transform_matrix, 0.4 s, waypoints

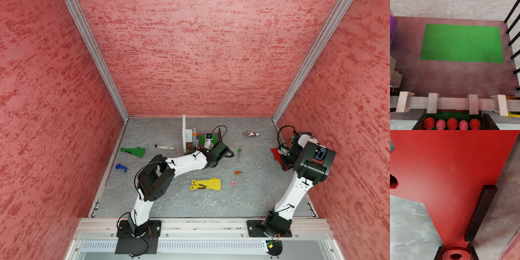R 314 -505 14, -18 -1 -98, 9 -100 0, 26. L 368 -24 112, 73 3 -69, 4 -100 0, 51. Camera -126 56 892, 64 -1 -77, 0 -100 1
right matrix: 0.979 0.090 -0.182 0.314 0.089 -0.996 -0.015 -0.505 -0.182 -0.002 -0.983 0.014; gripper: 0.026
left matrix: 0.685 0.041 0.728 0.368 0.026 -0.999 0.032 -0.024 0.728 -0.003 -0.685 0.112; gripper: 0.051

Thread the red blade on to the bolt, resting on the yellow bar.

right matrix: 0.981 0.043 -0.191 0.313 0.034 -0.998 -0.052 -0.509 -0.192 0.044 -0.980 0.047; gripper: 0.000
left matrix: 0.685 0.041 0.728 0.368 0.026 -0.999 0.032 -0.024 0.728 -0.003 -0.685 0.111; gripper: 0.066
